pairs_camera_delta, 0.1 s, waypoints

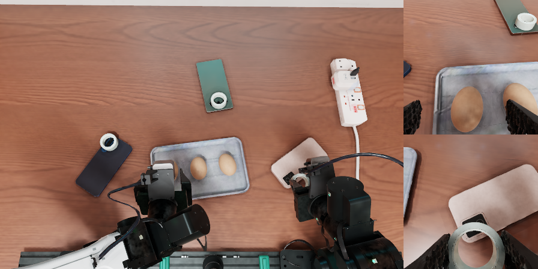R 234 114 705, -17 -36 92, 97 -23 8, 43. L -86 95 703, -2 -61 79, 100 -5 -2, 72. Camera 785, 1 -32 -95

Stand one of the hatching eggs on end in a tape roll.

R: position x=-2 y=-7 z=+18 rotation rx=-1.9 ry=+0.6 rz=-0.3 grip=-5 | L: position x=+3 y=+2 z=+16 rotation rx=-2.2 ry=-0.3 rz=+9.3
